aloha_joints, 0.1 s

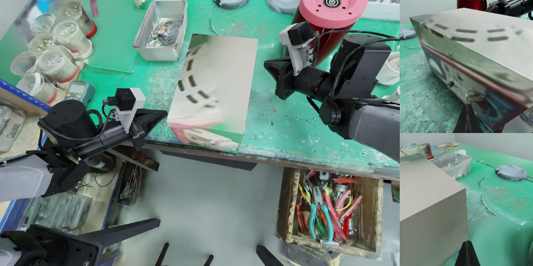R joints 9 125 77 21 -40 -18, 538 -115 111, 58 74 -34, 78 -62 -2, 0. L joints -17 97 28 50 27 8, 364 120 107, 66 -68 -31, -72 -70 0, 0. Camera 193 -56 517, 32 17 -93, 21 -97 -10
[-0.300, 1.689, 0.482, 0.873, 0.475, 0.145, 0.00, 0.156, 2.174, 1.340, 0.371, -0.697, -0.307, 0.00]

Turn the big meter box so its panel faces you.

[-0.305, 1.694, 0.486, 0.894, 0.499, 0.140, 0.00, 0.162, 2.184, 1.358, 0.378, -0.720, -0.309, 0.00]
